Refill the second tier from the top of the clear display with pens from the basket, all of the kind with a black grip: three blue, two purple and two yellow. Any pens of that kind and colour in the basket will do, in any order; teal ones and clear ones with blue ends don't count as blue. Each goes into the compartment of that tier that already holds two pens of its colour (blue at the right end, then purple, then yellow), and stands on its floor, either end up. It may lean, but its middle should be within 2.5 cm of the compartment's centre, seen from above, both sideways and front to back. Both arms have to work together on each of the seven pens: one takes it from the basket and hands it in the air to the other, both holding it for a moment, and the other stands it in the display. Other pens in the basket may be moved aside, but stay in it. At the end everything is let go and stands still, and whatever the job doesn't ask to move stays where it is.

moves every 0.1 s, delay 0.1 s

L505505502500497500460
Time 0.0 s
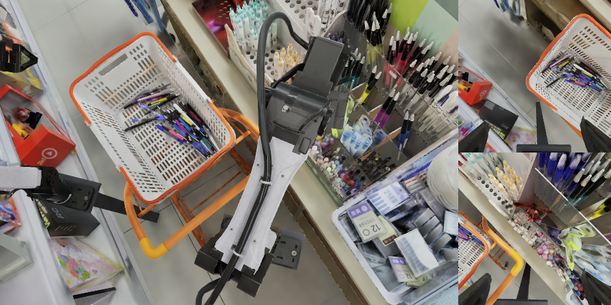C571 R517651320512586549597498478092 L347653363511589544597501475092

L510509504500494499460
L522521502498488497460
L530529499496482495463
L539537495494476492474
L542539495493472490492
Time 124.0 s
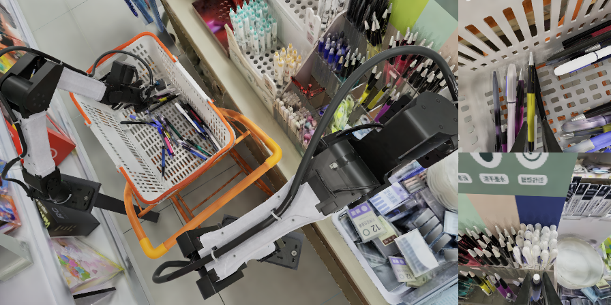C571 R569628304575541552557501418010 L397757383539588529528519406012

hold
hold
hold
R500503501 L501509503499500501500
R500506501501500499491 L503518506
R499512501 L503517505
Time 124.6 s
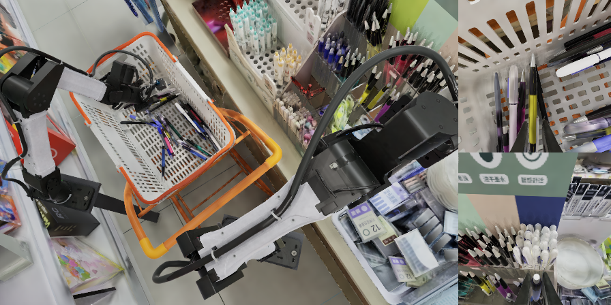C571 R570628304575540552557500418010 L398758385539587529528519406012

R496519500 L501511501
R495521499 L501502501
R494522498 L502500503
R494525498 L501500502
R494528498
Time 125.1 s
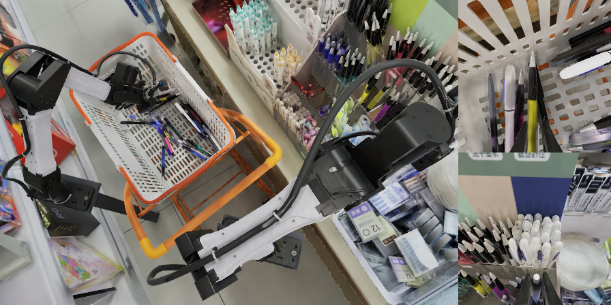C571 R570636304575540552557500418010 L398761385538588528528518406012

R495530498
R495531498
R494532498 L501503500499500501500
R494531498 L502504501
R494528498 L502505500
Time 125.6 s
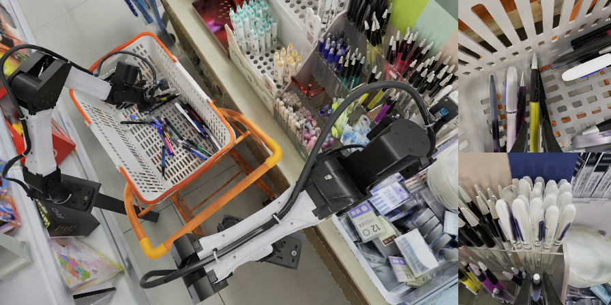C571 R569648304575540552557500418010 L398761386538588529528519406012

R494525498500499502491 L502506498
R494520498 L502507497
R495515499 L503506498
R495512499 L503505499498501500500
R495512499 L504504499
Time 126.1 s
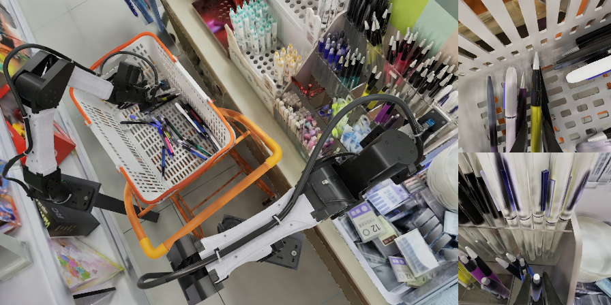C571 R568656303575541552557500418010 L398764387538588528528518406012

R496509499 L504503498
R496506499 L502503495
R497503499 L502503494
R497503499 L502502494
R497503500 L502502494
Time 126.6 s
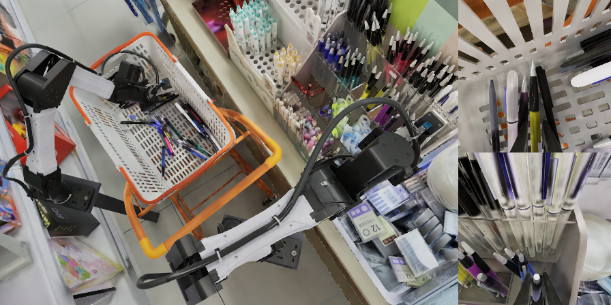C571 R568657303575541552557500418010 L399764388538588529528519406012

R497503500 L502502494
R497502500 L502502495
R498501500 L501501496
L501500498
hold
